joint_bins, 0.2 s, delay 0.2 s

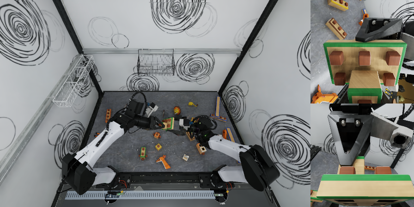R joints 27 77 32 48 -55 -17, 245 -23 249, 13 99 3, 93 -14 34, 63. L joints -31 75 68 -39 46 -31, 223 28 266, 5 -87 -49, -37 -47 80, 32. Camera -126 65 886, 64 -1 -77, 0 -100 1

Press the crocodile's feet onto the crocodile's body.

130 128 129 135 127 128 139 126 130 127 128 128 128 49
